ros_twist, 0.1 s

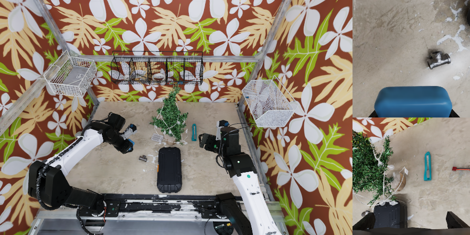R 261 -233 250, 76 28 -59, 1 -91 -42, 85. L 278 192 134, 20 -19 -96, -62 -78 2, 56. Camera -141 -85 890, 64 1 -77, 1 -100 0

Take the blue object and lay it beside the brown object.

right_twist: {linear: {x: 0.177, y: -0.048, z: -0.120}, angular: {x: -0.52, y: 0.50, z: -0.04}}
right_gripper: {position: 0.075}
left_twist: {linear: {x: 0.039, y: 0.042, z: -0.174}, angular: {x: 0.25, y: 0.33, z: 0.13}}
left_gripper: {position: 0.016}
